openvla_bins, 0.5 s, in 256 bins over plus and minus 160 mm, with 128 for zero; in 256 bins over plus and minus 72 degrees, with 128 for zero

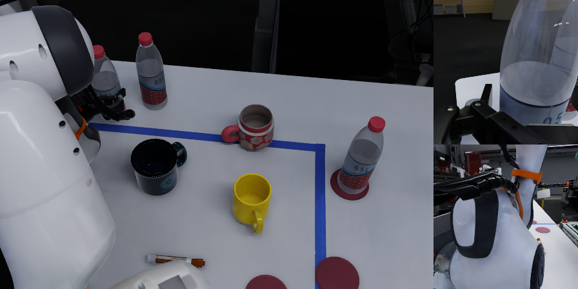R -266 -146 1153, 42 -55 72, 90 34 -26, 88. Camera 938, 0 -60 -80

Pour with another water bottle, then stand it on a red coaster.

127 128 127 128 128 128 255
